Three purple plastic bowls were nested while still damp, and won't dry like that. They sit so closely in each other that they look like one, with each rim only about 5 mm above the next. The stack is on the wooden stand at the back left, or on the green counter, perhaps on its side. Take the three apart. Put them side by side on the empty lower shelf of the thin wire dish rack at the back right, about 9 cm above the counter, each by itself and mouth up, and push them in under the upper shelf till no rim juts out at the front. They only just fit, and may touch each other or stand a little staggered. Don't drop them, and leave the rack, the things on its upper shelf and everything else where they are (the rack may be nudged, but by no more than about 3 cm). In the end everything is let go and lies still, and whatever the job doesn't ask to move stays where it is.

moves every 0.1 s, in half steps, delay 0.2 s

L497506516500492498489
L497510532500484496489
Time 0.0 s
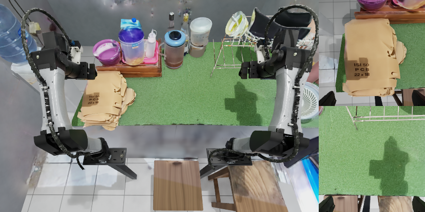C562 R592653368501588548600500498093 L415653370503588548600498498093

L491522563501468492494
L491528587501456490500
L485534618505440488488
L481536638507426485488
L476532654511416483482
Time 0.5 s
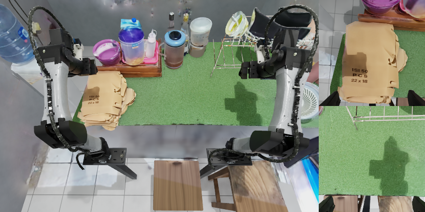C562 R592653368501588548600500498093 L415660383498590544598493518075

L473528659513412483488
L472528655513410483482
L474532649511410483488
L478544626509418485488
L480560602505426486494
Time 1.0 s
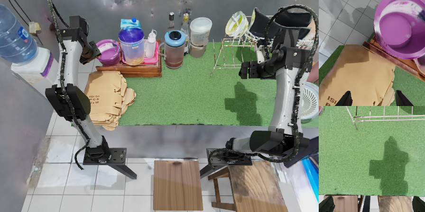C562 R592653368501588548600500498093 L411669413486589543579484559049

L485570561499442490500
L487568541497456492500
L492554523496468496500
L494536521500478498500
L497518512502486502500
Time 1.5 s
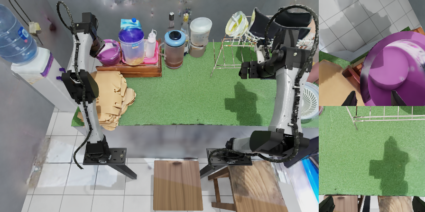C562 R592653368501588548600500498093 L409682429479590538554478581043

L498508504500492502500
L498506502498494504500
L500508500
L500506500
L500508498
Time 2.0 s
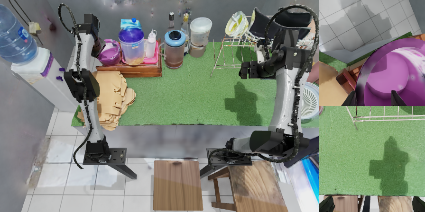C562 R592653368501588548600500498093 L408683431478590539550476583043

L500510496
L498508494
L498504496
L500502498
L500502498
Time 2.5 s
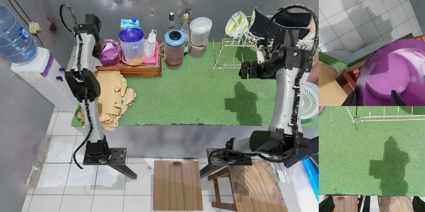C562 R592653368501588548600500498093 L408684431476590537549478584043

hold
hold
hold
L503506488504500500500
L504514474506502502500
L502522480508502501500
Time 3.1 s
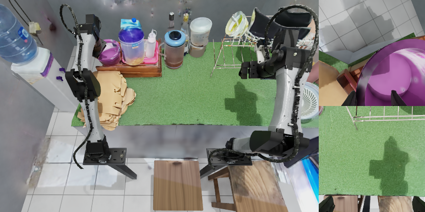C562 R592653368501588548600500498093 L408689429476591533549482585043

L498504506518500501500
L498482526524500502500
L497482518516500501500
L497472512512500501494
L499466508512500501494
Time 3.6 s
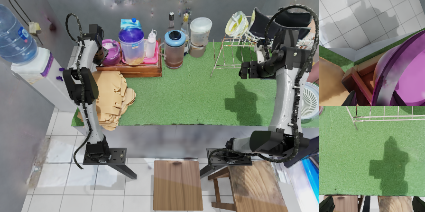C562 R592653368501588548600500498093 L409696427476591534549481585042

L498468506510500501488
L498470504510500501488
L498470502508502501488
L498476500506500502488
L498488500504500500488
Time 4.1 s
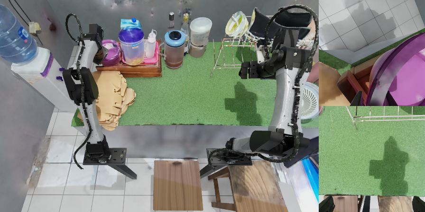C562 R592653368501588548600500498093 L409694428476590537549478584024

L500500500500500500490
L500504500500502500491
L500504500500502498495
L500504500500502498495
L500502502498502498495
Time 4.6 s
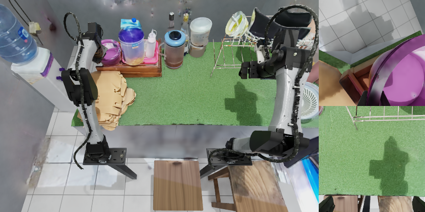C562 R592653368501588548600500498093 L408692428475589539549477584015

L502502502498502498504
hold
hold
hold
hold
L500502504
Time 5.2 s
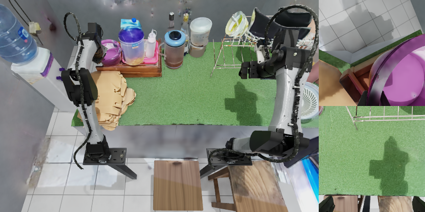C562 R592653368501588548600500498093 L409692427476589538550478584015

L498502506
L499502508
L499502508
L498502506
L498502504
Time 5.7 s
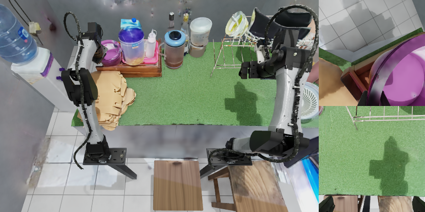C562 R592653368501588548600500498093 L409692427477590538550478584015

L498502504
L498490504
L496476502
L494452500
L493430493
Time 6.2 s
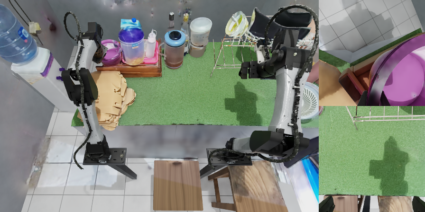C562 R592653368501588548600500498093 L409690429477589539550477583015

L492412481
L489408467
L491440414490506501500
L493476366486512501500
L500500329486518501500
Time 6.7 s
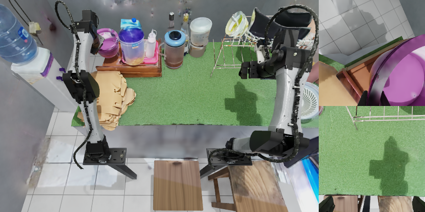C562 R592653368501588548600500498093 L408673430476586545550471582015

L505466343504522500500
L524452378516524501500
L542466400516526501500
L575488430512530499500
L600504446508534499500
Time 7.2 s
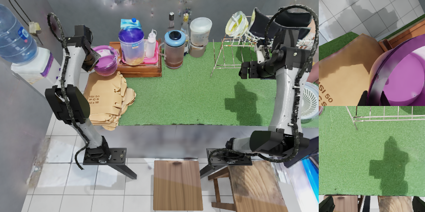C562 R592653368501588548600500498093 L410675397480590538559479578015

L632512469506538498500
L645514482508536497500
L648514490508534497500
L646514492508528497500
L640514493508526497500
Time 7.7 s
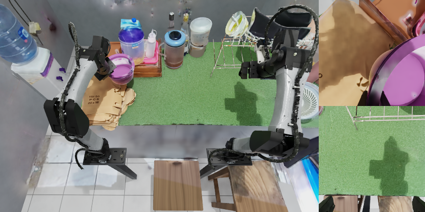C562 R592653368501588548600500498093 L436679390492590542578479559015

L638522497506524500500
L638530499504524500500
L641528501504524500500
L643518504506524498500
L645508508510524495500
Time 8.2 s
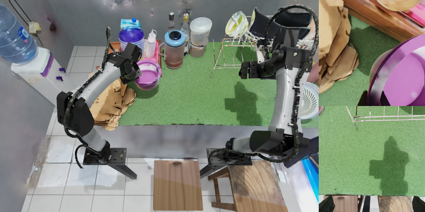C562 R592653368501588548600500498093 L467686387502591542590480539015

L645508510510524495500
L645512508508524495500
L643520510506524498500
L643526510506522498500
L641532513506522498500
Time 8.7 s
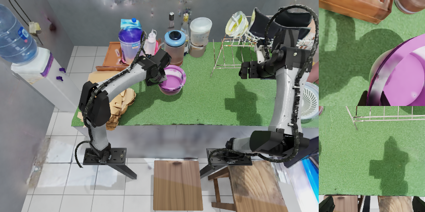C562 R592653368501588548600500498093 L502693388513590542596478517015

L639534513504522498500
L636536513504522498500
L629536510504522498500
L586534497500518500500
L547534488498512502500
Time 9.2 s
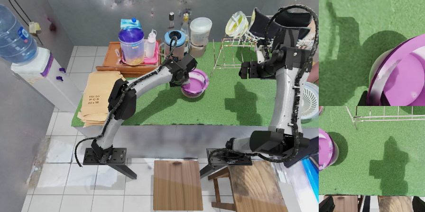C562 R592653368501588548600500498093 L529702392520588542597476504015

L517530485496506504500
L511524491
L508516495
L510508495
L508506495
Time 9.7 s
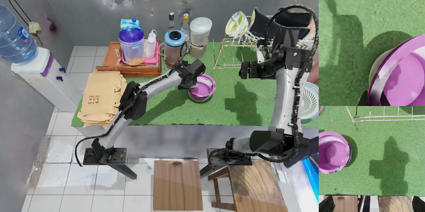C562 R592653368501588548600500498093 L535709391521589540597477500015

L505506494
L505506494
L505506494
L505506494
L502506496
L500506496
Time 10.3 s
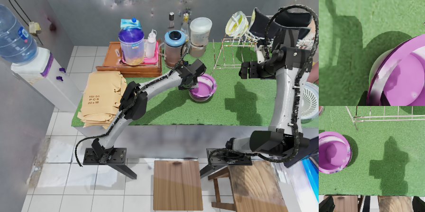C562 R592653368501588548600500498093 L536709391522589540597476500015

L498506498
L496506498
L496506498
L498506498
L496506498
L498506498
L498506498
L496506498
L498504498500500502516
L498504498500500502516
L496506496500500502511
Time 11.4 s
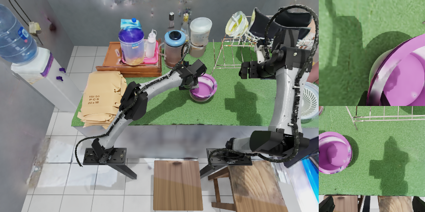C562 R592653368501588548600500498093 L537709391523588541597476499025

L494504498
L492502501
L496492502
L494460498
L489428493
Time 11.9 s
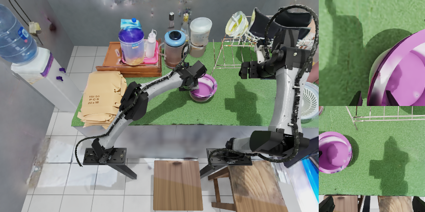C562 R592653368501588548600500498093 L536710390522589540597477499030

R480526502495522510486 L463396485
R462552503490546521486 L436378481
R448572502486564529480 L397374472
R448570504486578531487 L379362472
R454564506490586531480 L359378473502500500500
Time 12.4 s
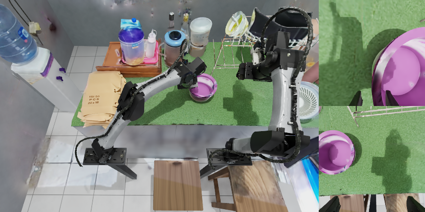C562 R584663368499592540598509481070 L528696386520590540598478499030

R455564510490590531486 L355402472502502502500
R455570510488592531480 L352432462502504506500
R453572512486592531486 L352446456500506506500
R451576512486592531480 L354446456502508506500
R451576512486592531486 L354442458504508504500
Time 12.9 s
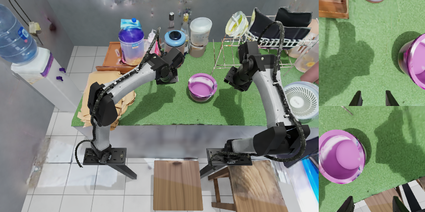C562 R574675368499595531578520441041 L501682381516590541598482502030

R449578512486588529480 L354442456504508506500
R447576512486584529486 L354448454504508506500
R449572516492562523493 L368456457502508506500
R453566516495542516500 L382466457500510506500
R465548517499526510500 L415474463498512506500
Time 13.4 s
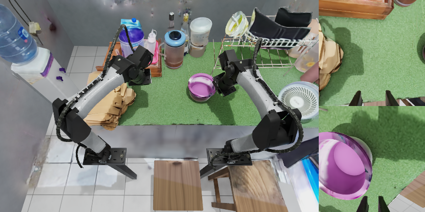C562 R564691370495597522538522410014 L471672374513588545599485503030

R473536514500516506500 L439484467498512504500
R485522509500510504500 L468490475496512502500
R492514503498506502500 L484496481496510500500
R498510498 L495494486498508498500
R500510494 L497492488
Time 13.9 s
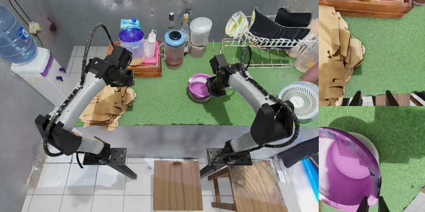C562 R559697373493597524527525407014 L459669371511589544599488500030

R499508492 L497492490
R499508492 L497492490
R499508492 L497492492
R501506492 L497494492
R499504492 L498496496
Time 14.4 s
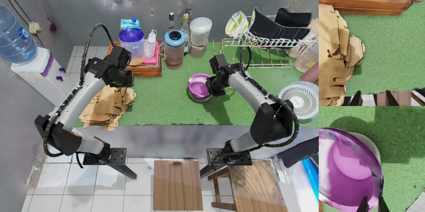C562 R559698373493597524526525407014 L459669369513589544599487498030

R500502494
R500502496
hold
hold
R500508498
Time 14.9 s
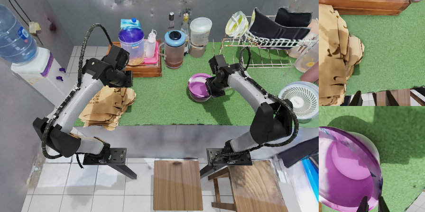C562 R558698372493597523526524406014 L458668369513589544599487497030

R500516500
R500522502
R496522506
R497516510
R495510512
R497504512
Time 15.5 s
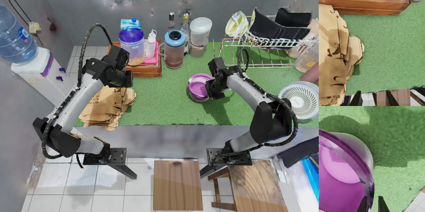C562 R559703370494598520526521406014 L458668369513589544599487497030

R497502512
R497502512
R497502512
R497502512
R497502512
R497502508
R498502506
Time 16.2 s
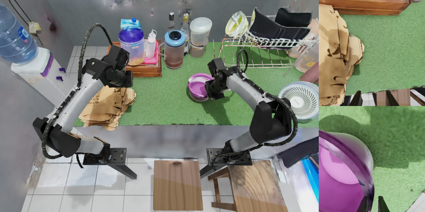C562 R559703371493598521526522406014 L458668369513589544599487497030

hold
hold
R502502496
R502502496
R502502496
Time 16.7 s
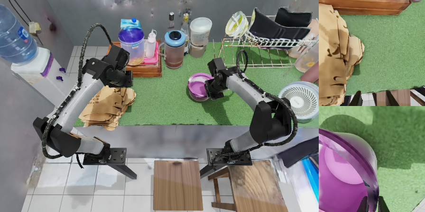C562 R558703373493597523526524407014 L458668369513589544599487497030

R502502496
R502502496
R502502496
R502502498500502498495
R500500500500502498495
R500500498500500498493
R502502496498500498494
R502502496498500498495
R502502494
R502504494
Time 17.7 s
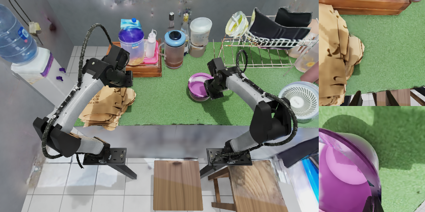C562 R558702373493597524526525407000 L458668369513589544599487497030

R502504496
R502504496
R502504496498500500504
R502502496
R502502496
R502502496
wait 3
R500502498498500500514
R500502498498500500514
R500502500500500500509
R498500506
R499500508
